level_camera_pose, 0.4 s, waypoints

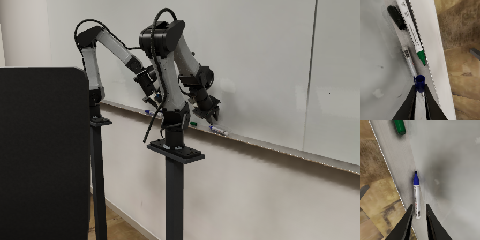R 136 278 1231, 40 78 48, 73 -59 33, 26. L -94 280 1492, 46 87 15, -81 48 -33, 17. Camera 330, 0 22 98, 100 0 0
R534570558540578548573441533026 L477570623546587515419548467017

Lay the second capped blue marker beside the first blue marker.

R537579561534588534579453540025 L477570623546587515419548467000
